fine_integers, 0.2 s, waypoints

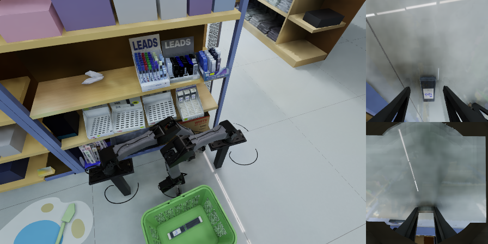R -23 -1 15, 32 -3 -95, 2 100 -2, 31. L 117 -130 30, 0 8 -100, -100 7 0, 64. Camera -455 80 1191, 59 -18 -79, -29 -96 0
-2303,-111,1492,199,28163,-341,3123,11674,-12957,3027,-21050,22560,813,6433

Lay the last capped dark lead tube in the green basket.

-2611,170,1411,207,28362,-155,0,11424,-12988,1874,-21362,22106,977,6400
